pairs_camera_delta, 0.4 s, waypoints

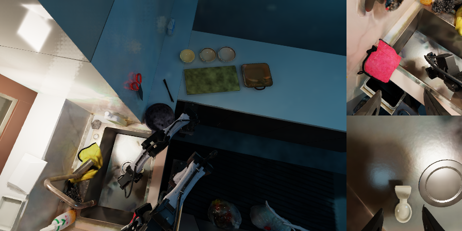R -266 420 1152, -16 43 89, -75 -64 18, 50. L -147 460 733, -53 44 73, -41 -88 23, 57. Camera 1088, 0 -27 -96

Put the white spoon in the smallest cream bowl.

R: position x=-1 y=+17 z=+48 rotation rx=+0.1 ry=+0.1 rz=+0.0 grip=+1 | L: position x=+0 y=+0 z=+0 rotation rx=+0.0 ry=+0.0 rz=+0.0 grip=+1
